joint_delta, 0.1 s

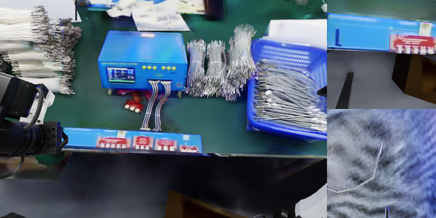R joints -40 124 110 -72 -30 -12, 391 -525 118, 37 35 -86, -36 -80 -48, 2. L joints -19 60 61 -69 3 -22, 207 230 185, 32 -17 -93, 0 -98 17, 28. Camera 0 1 698, 50 -4 -87, -2 -100 3

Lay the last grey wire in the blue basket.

R503518501492501498498 L500500500500500500501
